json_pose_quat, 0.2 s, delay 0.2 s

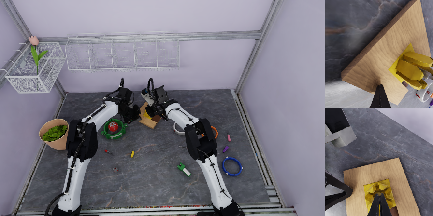R 554 6 70, 52 48 -71, 68 -74 0, 4. L 517 60 29, 24 -45 -86, 25 -83 51, 0. Camera -106 -60 888, 63 -1 -78, -2 -100 -1
{"right": {"position": [0.554, 0.006, 0.070], "rotation": [0.138, -0.862, -0.336, -0.354], "gripper": 0.004}, "left": {"position": [0.517, 0.060, 0.029], "rotation": [0.251, 0.952, 0.154, 0.086], "gripper": 0.000}}

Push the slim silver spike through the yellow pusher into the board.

{"right": {"position": [0.555, 0.006, 0.069], "gripper": 0.019}, "left": {"position": [0.515, 0.061, 0.026], "rotation": [0.241, 0.954, 0.155, 0.085]}}
